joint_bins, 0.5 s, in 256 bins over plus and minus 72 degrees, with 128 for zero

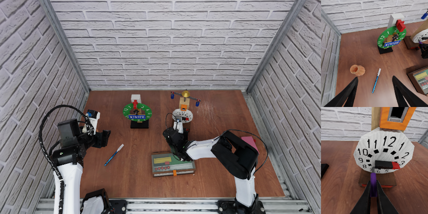R joints 49 115 55 23 51 24, 396 -48 83, 92 -13 -38, -10 -99 9, 11. L joints 18 49 50 -43 23 18, 272 319 239, 76 -17 -63, -21 -98 2, 73. Camera -108 50 896, 62 0 -79, 0 -100 0

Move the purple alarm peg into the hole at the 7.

129 126 127 127 128 141 16 128 128 128 128 128 128 196
